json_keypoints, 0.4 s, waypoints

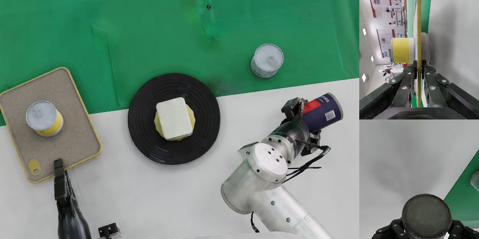R 376 -322 79, 38 -57 -73, 92 30 25, 73. L 339 300 54, 96 18 -22, -22 -5 -97, 8. Camera 197 23 1196, 19 -2 -98, -13 -99 0
{"right": {"points": [330.1, -252.9, 166.5, 333.0, -335.6, 68.0, 418.7, -307.6, 90.9]}, "left": {"points": [224.3, 278.7, 80.3, 336.2, 299.4, 39.8, 342.3, 300.7, 67.3]}}

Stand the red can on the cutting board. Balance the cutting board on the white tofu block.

{"right": {"points": [333.1, -252.2, 220.1, 343.9, -333.6, 124.5, 414.7, -310.5, 143.9]}, "left": {"points": [222.4, 277.9, 94.1, 337.2, 298.5, 64.4, 340.5, 299.2, 84.4]}}
